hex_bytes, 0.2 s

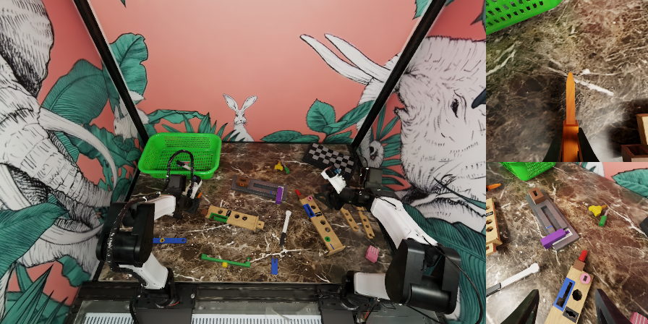R 310 716 449, -58 62 53, 70 6 71, 55. L -207 849 474, 18 87 46, 92 2 -39, 13. Camera 879, 1 77 64, 100 -1 0

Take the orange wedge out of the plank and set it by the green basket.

80B7DA7D981383D7C06727DD802836800800800FFF
